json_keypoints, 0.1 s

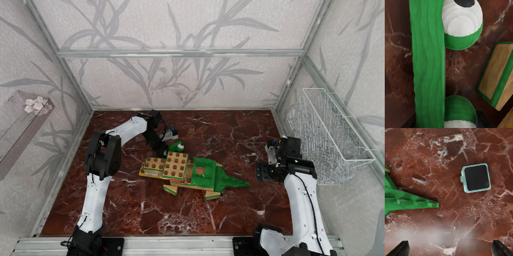R 230 -347 171, 42 -1 -91, -1 -100 0, 79. L 415 87 31, -9 -35 -93, -82 -51 27, 52. Camera -130 -57 876, 64 0 -77, 0 -100 -1
{"right": {"points": [179.4, -346.0, 280.3, 230.1, -297.4, 171.2, 229.1, -396.4, 171.5]}, "left": {"points": [425.3, 128.5, 142.7, 385.3, 68.3, 40.4, 444.1, 104.8, 21.2]}}

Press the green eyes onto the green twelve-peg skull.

{"right": {"points": [179.2, -346.1, 280.1, 229.9, -297.8, 170.9, 228.9, -396.1, 171.2]}, "left": {"points": [407.3, 154.0, 208.6, 393.2, 103.5, 99.6, 415.6, 122.6, 92.1]}}
